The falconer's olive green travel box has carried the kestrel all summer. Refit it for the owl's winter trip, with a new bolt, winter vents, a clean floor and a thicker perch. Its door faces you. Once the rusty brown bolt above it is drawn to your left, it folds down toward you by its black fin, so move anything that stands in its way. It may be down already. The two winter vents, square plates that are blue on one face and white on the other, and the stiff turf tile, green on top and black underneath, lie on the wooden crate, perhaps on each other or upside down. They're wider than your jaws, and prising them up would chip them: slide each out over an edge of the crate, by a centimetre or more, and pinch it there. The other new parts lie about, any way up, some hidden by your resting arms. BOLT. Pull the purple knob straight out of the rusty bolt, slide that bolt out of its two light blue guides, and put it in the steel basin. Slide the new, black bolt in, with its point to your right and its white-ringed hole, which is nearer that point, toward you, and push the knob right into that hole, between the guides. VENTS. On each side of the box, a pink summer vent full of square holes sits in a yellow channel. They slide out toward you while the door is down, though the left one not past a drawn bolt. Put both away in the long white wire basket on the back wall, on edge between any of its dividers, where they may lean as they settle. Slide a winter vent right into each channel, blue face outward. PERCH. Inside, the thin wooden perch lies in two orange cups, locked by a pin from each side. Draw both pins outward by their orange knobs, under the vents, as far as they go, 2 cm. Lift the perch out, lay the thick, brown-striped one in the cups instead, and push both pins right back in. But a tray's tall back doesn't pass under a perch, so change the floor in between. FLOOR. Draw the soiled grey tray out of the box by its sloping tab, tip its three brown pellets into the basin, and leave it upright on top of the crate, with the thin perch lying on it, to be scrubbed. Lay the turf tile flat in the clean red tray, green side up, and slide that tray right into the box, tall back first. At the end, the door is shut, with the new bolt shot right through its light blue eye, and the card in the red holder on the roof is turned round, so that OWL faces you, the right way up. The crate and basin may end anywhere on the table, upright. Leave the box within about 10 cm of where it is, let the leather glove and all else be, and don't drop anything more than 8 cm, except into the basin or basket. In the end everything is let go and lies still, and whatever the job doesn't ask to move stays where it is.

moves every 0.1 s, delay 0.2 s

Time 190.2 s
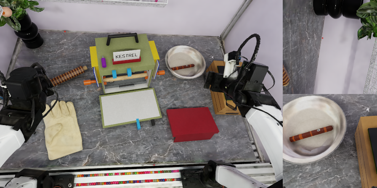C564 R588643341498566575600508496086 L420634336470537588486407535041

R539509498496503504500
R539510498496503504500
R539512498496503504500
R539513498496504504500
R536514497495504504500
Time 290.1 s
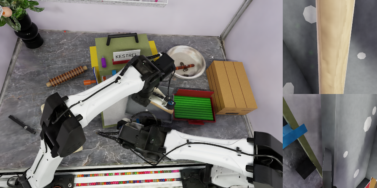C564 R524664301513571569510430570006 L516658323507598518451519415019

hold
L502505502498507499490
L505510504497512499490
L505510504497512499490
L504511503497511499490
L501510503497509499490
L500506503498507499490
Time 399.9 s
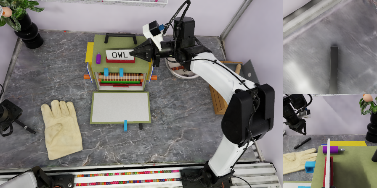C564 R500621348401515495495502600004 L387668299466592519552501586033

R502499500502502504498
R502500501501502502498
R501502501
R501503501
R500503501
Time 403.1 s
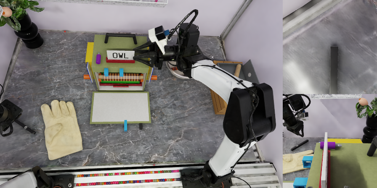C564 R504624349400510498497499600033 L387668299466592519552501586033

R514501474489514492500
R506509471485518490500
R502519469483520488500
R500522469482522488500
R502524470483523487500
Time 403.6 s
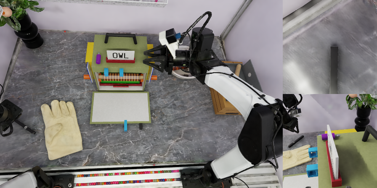C564 R512622343402517511512505599034 L387668299466592519552501586033

R505526470483524487500
R506527470483524486500
R507530470483525486500
R508533469483525486500
R510535469483526486500
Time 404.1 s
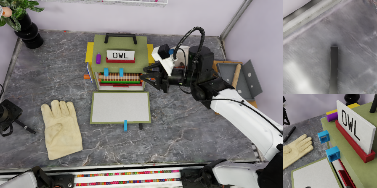C564 R511628329410534529535515592034 L387668299466592519552501586033

R512536470483526486500
R514536472484527485500
R516537473485528485500
R517538473485528485500
R519539474485528485500
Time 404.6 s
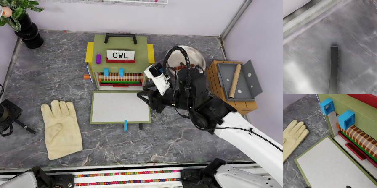C564 R511635316423550541556521580034 L387668299466592519552501586033

R520539476486529484500
R521539477487529484500
R521539478488529484500
R521540482489529484500
R521539485489529484500
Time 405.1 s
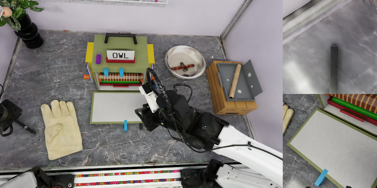C564 R511646302446569548579520558034 L387668299466592519552501586033

R519535487490528485500
R517530489491527487500
R514529491492525488500
R513527493493522489500
R512523495494519490500
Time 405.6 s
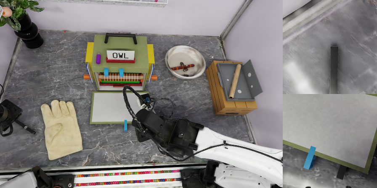C564 R513659295471583548593513535034 L387668299466592519552501586033

R512514497497513493500
R512511498498511493500
R512510499499509493500
R510511499499508492500
R511512499499507492500
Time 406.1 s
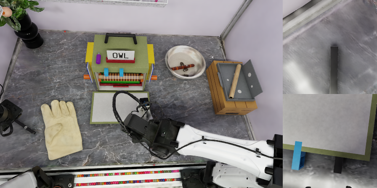C564 R513667293487589543599507515034 L387668299466592519552501586033

R511510498499507492500
R511510499499507492500
R510510499499507492500
R511507499500505493500
R512505498500504493500
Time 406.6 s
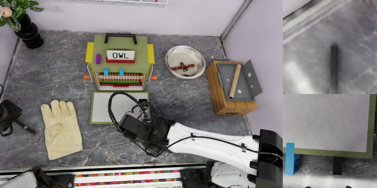C564 R512671292493591541600504508034 L387668299466592519552501586033

R512502498501502494500
R511502498501502494500
R511502499501501494500
R511502499501501494500
R510501499501501494500
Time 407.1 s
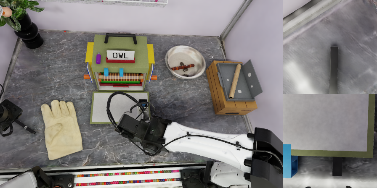C564 R512672292495592540600504505034 L387668299466592519552501586033

R508501499501501496500
R505501500
R502500501
hold
hold
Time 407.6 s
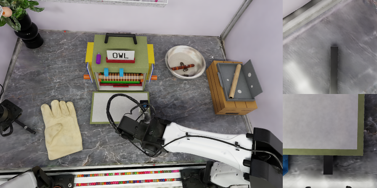C564 R515672292500591541600498505034 L387668299466592519552501586033

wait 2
R497507506501499501500
R494513511502499502500
R494514511502499502500
R496517511
R498516510
R498514509501499502500
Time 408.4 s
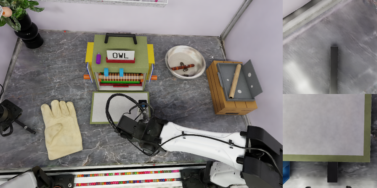C564 R514675294499591542600499505034 L387668299466592519552501586033

R501514506
R501512505500500501500
R502512504
R501510503
R502510503499499500500
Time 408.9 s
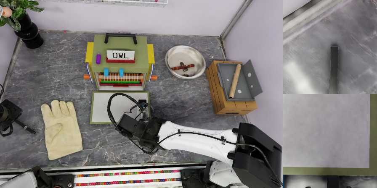C564 R514679296498590543600500504034 L387668299466592519552501586033

R502511503
R503513503499499499500
R503511501
R502508500
R502505500
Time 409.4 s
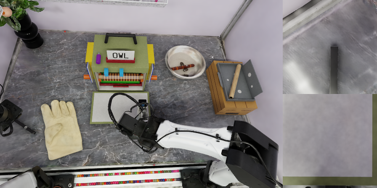C564 R514681297499590543600499503034 L387668299466592519552501586033

R502505500
R502505500
R502504500
R500502500
hold
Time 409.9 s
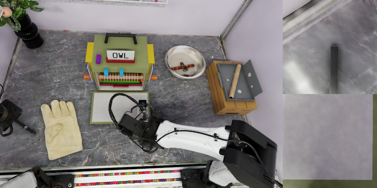C564 R514683297499590543600499504034 L387668299466592519552501586033

R499501499
R499501498
hold
hold
R500501499499501500495
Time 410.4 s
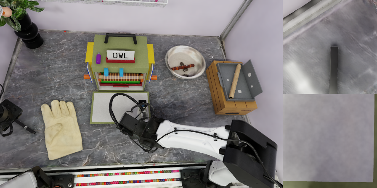C564 R514683298499590543600499504034 L387668299466592519552501586033

R500500499499501500495
R500500500500501500494
R500499500500500500494
R500499500500500500494
R500499500500501500494
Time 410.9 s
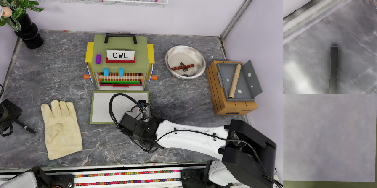C564 R514683297499591542600499505029 L387668299466592519552501586033

R500499500500500500494
R500499500500500500494
R500499500500500500494
R500499500500500500494
R500499501500500500495
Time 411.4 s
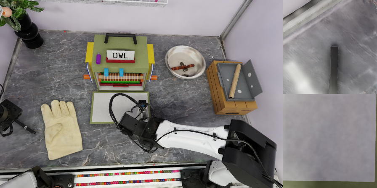C564 R514683297499591542600499504018 L387668299466592519552501586033

R499499501500500500495
R498498501501500501495
R498498501501500501495
R498498501501500501495
R498498501501500501507
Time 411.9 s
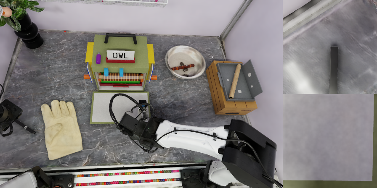C564 R515683297500591541600498504012 L387668299466592519552501586033

R498498501
R499498501
R499498502
R499498502
R499499501
R498499501
R498499501
R499499502
R499499502
R499499501
R498499501
R498499501
R499499502
R499499501
R499499501
R499499501
R499499501
hold
R499499501
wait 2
R499499501
hold
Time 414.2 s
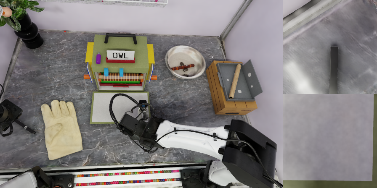C564 R515683297499591542600499504012 L387668299466592519552501586033

hold
R502483500498500498500
R504467499497500497500
R504452503497499497500
R505444508498499497500
R505444514499498496500
R505447518499498496500
R505450524500498496500
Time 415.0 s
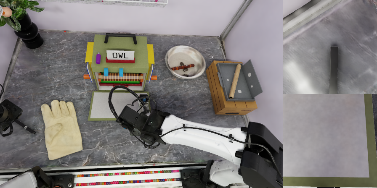C564 R514671298499592539600499504012 L387668299466592519552501586033

R505452529500497496500
R505456534501497496500
R504462536500497496500
R504472535498497495500
R503479535497497495500
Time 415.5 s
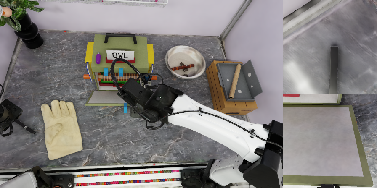C564 R514652310498591541600500504012 L387668299466592519552501586033

R502487526496497496500
R502491524496497496500
R502494521496497497500
R501494523496498497500
R501498515497498497500
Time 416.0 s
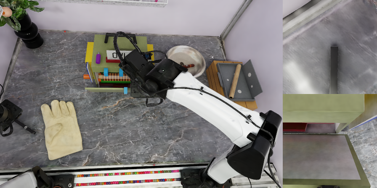C564 R514643323499591542600499504012 L387668299466592519552501586033

R501499513497498498500
R500500511498498498500
R500499513
R500499513498499499500
R500501509
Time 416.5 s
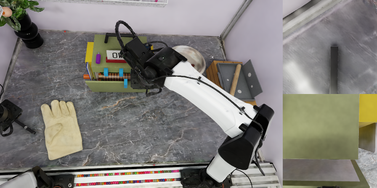C564 R513641330499591541600499504012 L387668299466592519552501586033

R500501509
R499501510
R499500512
R499500512499499499500
R499501509
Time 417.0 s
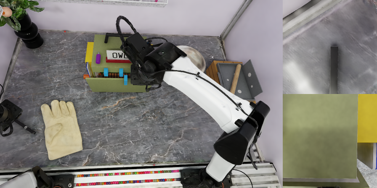C564 R513640333499591541600499504012 L387668299466592519552501586033

R499501506
R499501505
R499501505
R499501505
R499501505
R499501503
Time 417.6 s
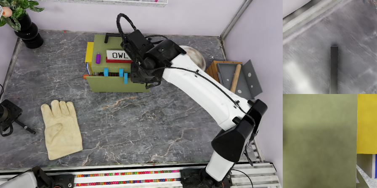C564 R513640334499591541600499504012 L387668299466592519552501586033

R499502501
R499502500
R499502499
R499502499
R500502498
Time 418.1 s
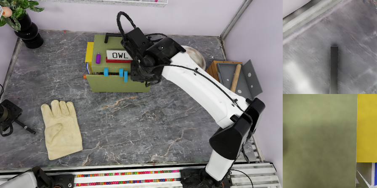C564 R513639336499591541600499504012 L387668299466592519552501586033

R500502499
R500502499
R500502499
R500502499
R500502499
R500502499
R501502499
R501502499
R501502499
R500502499
R500502499
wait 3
R501502499499500500514
R501502499499500500513
R501502498499501500508
R502503496
R502503496
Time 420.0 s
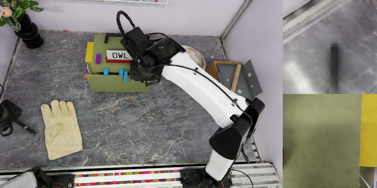C564 R513639337499591542600499506025 L387668299466592519552501586033

R503503497
R501500493502503500500
R499497490507504501500
R499494486509503501500
R498491480509502501500
R498490479509501501500
R499485481510501502500
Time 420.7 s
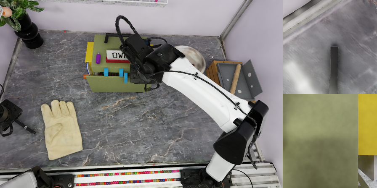C564 R513640335500589545600498503025 L387668299466592519552501586033

R502482490509500502476
R503480498507499502476
R503482503506500502492
R503485504505500502500
R501486506504500503500
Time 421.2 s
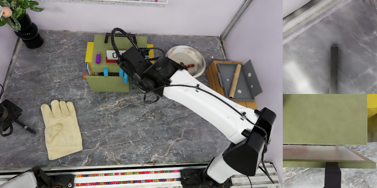C564 R513642327501588548600496505000 L387668299466592519552501586033

R500486509503499503500
R500486510503499503500
R500486512503500503500
R498487511503500503500
R497489512503500502500
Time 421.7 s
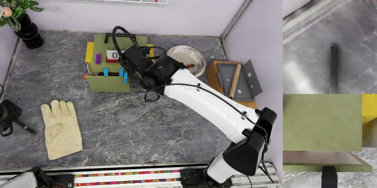C564 R513641329501587549600496505000 L387668299466592519552501586033

R497491512
R498492512
R498492509
R498491506
R497491505502499502500
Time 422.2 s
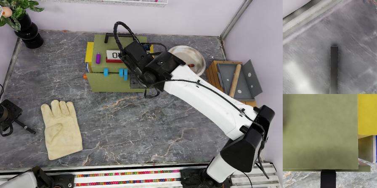C564 R513641332501587549600497504000 L387668299466592519552501586033

R497491504502499502500
R497491504502499502500
R497492503
R498494503
R499496503
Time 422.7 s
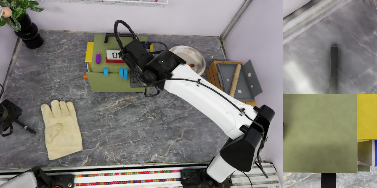C564 R513640333501587550600497504000 L387668299466592519552501586033

R499497503
R500498503
R500498503
R500498503
R500498503
R500498502
R500498502
R500498503
R500498502
R500499502
R500499502
R500499502
R500499502
R500498502
R500499502
R500499502
R500499502
R501494488501502501530 L496506506502501500495
R502490473500503502530 L492513512503501500495
R503490472500503501520 L492514512503501500500
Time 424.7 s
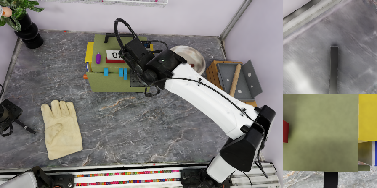C564 R513639333499587550600498505000 L387668299466592519552501586033

R507494465498504506500 L491520512
R505502459496504512500 L490521512
R505510456494505517500 L489524512
R499510457493505521500 L489524510502501499500
R493509460494504524500 L491520507
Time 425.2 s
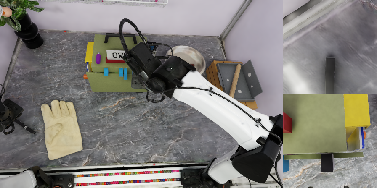C564 R514635328494583555600508498030 L385674303467592520552500586028

R490511461494504525500 L493517506501501500500
R490513462494504525500 L495515504
R490512463494503526500 L496515504
R489512464494503526500 L497511502
R489512465494503526500 L497508501
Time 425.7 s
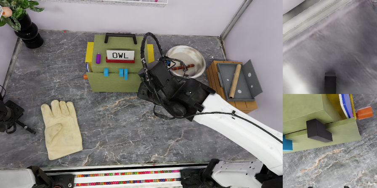C564 R514637319477578558592536488030 L382681304468592520552499586028

R488512465494503526500 L498505501
R488513466494503526500 L499505500
R489513467494503526500 L500505499
R489513468495502525500 L500505499
R490510474495500518500 L500504499
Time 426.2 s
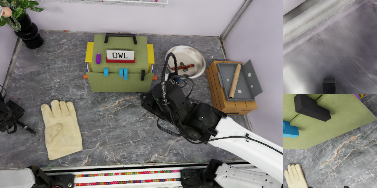C564 R513640312458567561575564481030 L381682305467592521552499586028

R490508475496500518500 L500503500
R490507477496500518500 L500501500
R492510475496500516500
R494510478496499513500
R495509480497499511500
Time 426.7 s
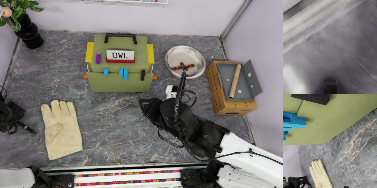C564 R511640307447555564556580478030 L382683305468592521552499585028

R497511480497499510500
R497513478497499509500
R497513480497498507500
R498512484496498503500
R499512487496497500500
